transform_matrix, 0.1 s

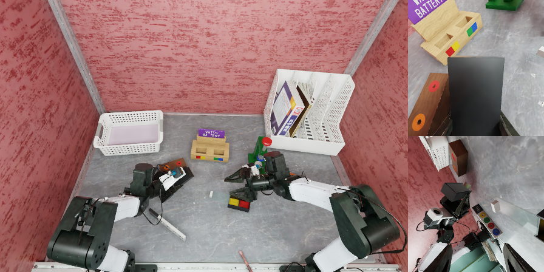R 277 -45 110, 7 91 -41, -39 -35 -85, 64. L 320 160 62, 57 -62 -54, -81 -53 -25, 44. Camera -128 71 884, 64 -2 -77, 0 -100 2
right matrix: 0.916 -0.395 0.072 0.277 -0.224 -0.354 0.908 -0.045 -0.333 -0.848 -0.413 0.110; gripper: 0.064
left matrix: 0.131 -0.810 0.572 0.320 -0.575 -0.532 -0.622 0.160 0.807 -0.248 -0.536 0.062; gripper: 0.044

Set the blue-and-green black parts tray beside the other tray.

right matrix: 0.802 -0.588 0.103 0.297 -0.326 -0.287 0.901 -0.034 -0.500 -0.756 -0.422 0.116; gripper: 0.065
left matrix: -0.189 -0.808 0.559 0.335 -0.529 -0.396 -0.751 0.114 0.827 -0.437 -0.352 0.088; gripper: 0.000
